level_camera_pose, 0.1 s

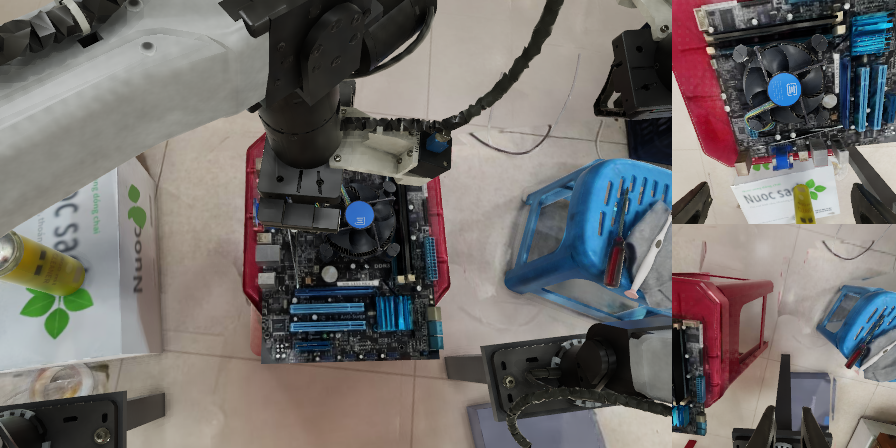R 295 391 237, -2 99 16, 99 0 12, 18. L 8 426 166, 11 99 -3, -11 -2 -99, 92. Camera 1025, 6 96 28, 100 -6 0
R574598309498599516599500512018 L502607292511599497489498401092

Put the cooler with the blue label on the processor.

done
